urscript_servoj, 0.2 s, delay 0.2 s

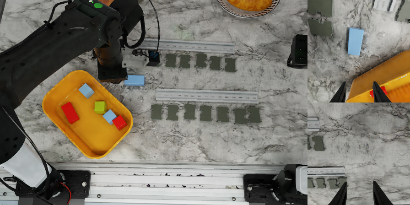R joints -6 86 71 -65 -2 -1, 296 -326 134, 18 0 -98, -7 -100 -1, 38. L joints -32 105 83 -70 -3 51, 285 134 92, 1 6 -100, -99 -12 -2, 41. Camera 7 -6 712, 30 6 -95, 2 -100 -5
servoj([-0.0960, 1.4966, 1.2406, -1.1320, -0.0277, -0.0126]) # right
rq_move(150) # right
servoj([-0.5618, 1.8290, 1.4517, -1.2149, -0.0564, 0.8853]) # left
rq_move(142) # left

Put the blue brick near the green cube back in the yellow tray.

servoj([-0.6085, 1.9288, 1.5220, -1.1668, -0.0102, 0.9656]) # left
rq_move(144) # left
